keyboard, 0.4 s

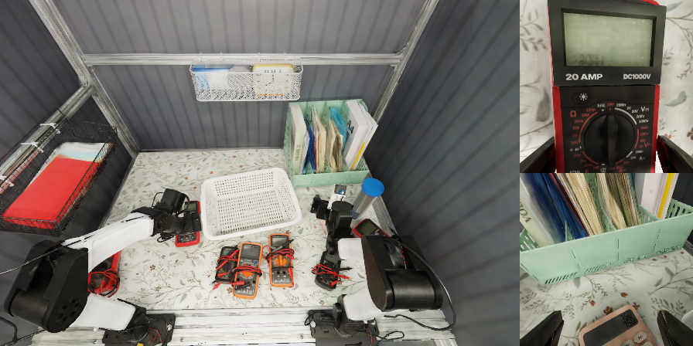R 267 716 448, 15 36 92, 98 8 -18, 87. L -283 767 356, 4 94 33, 98 -11 18, 87. Camera 798, 0 77 63, 100 0 0

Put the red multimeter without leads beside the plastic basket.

L> x40
